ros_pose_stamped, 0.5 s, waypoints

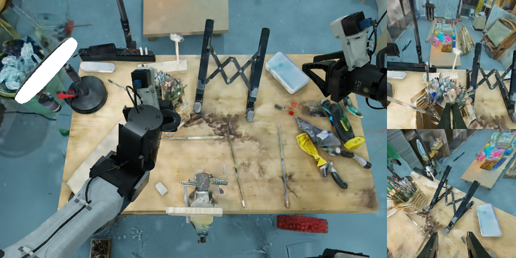R 404 -250 255, 67 55 -50, 53 -82 -19, 36. L 404 72 188, 92 -18 -35, -14 -98 14, 5. Camera 65 22 816, 37 -3 -93, -8 -100 0
right_pose: {position: {x: 0.4044, y: -0.2500, z: 0.2548}, orientation: {x: -0.844, y: -0.199, z: -0.447, w: 0.220}}
right_gripper: {position: 0.0357}
left_pose: {position: {x: 0.4042, y: 0.0719, z: 0.1878}, orientation: {x: 0.821, y: -0.018, z: 0.563, w: 0.097}}
left_gripper: {position: 0.0046}

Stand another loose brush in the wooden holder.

right_pose: {position: {x: 0.4045, y: -0.2500, z: 0.2541}, orientation: {x: -0.844, y: -0.198, z: -0.449, w: 0.218}}
right_gripper: {position: 0.0355}
left_pose: {position: {x: 0.4065, y: 0.0696, z: 0.1695}, orientation: {x: 0.826, y: -0.019, z: 0.556, w: 0.096}}
left_gripper: {position: 0.0000}
